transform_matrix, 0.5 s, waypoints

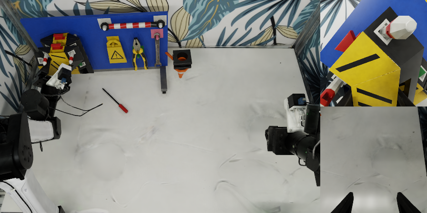R 249 -317 218, 57 0 -82, -1 -100 0, 64. L 517 369 193, 99 -7 12, 4 -71 -71, 52. Camera -10 -2 861, 48 2 -88, 1 -100 -2
right matrix: 0.818 -0.010 0.575 0.249 -0.010 -1.000 -0.003 -0.317 0.575 -0.004 -0.818 0.218; gripper: 0.064
left matrix: -0.133 0.039 0.990 0.517 -0.706 -0.705 -0.067 0.369 0.696 -0.708 0.121 0.193; gripper: 0.052

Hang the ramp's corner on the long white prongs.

right matrix: 0.795 -0.024 0.607 0.261 -0.027 -1.000 -0.005 -0.306 0.607 -0.013 -0.795 0.220
left matrix: -0.140 0.036 0.989 0.512 -0.706 -0.704 -0.075 0.369 0.694 -0.709 0.124 0.193; gripper: 0.067
